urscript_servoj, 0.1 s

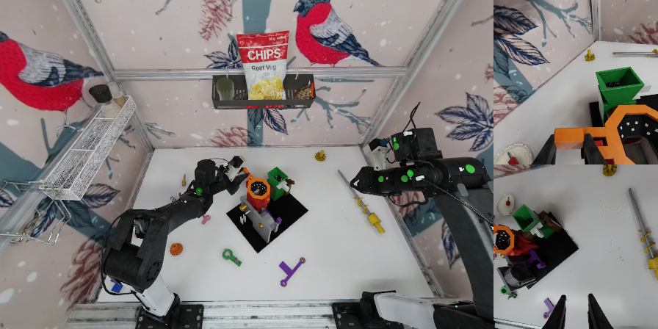R joints 4 76 97 -79 -9 11, 290 -261 305, 50 21 -84, -1 -97 -25, 22. L joints -19 99 55 26 30 21, 440 74 176, 62 -73 -28, -78 -59 -19, 26. Camera -51 62 798, 65 0 -76, -1 -100 -1
servoj([0.0734, 1.3213, 1.6877, -1.3767, -0.1580, 0.1911]) # right
rq_move(191) # right
servoj([-0.3231, 1.7314, 0.9600, 0.4544, 0.5218, 0.3656]) # left
rq_move(181) # left

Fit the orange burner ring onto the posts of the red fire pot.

rq_move(190) # right
servoj([-0.3121, 1.7474, 0.9574, 0.4691, 0.5420, 0.3340]) # left
rq_move(255) # left
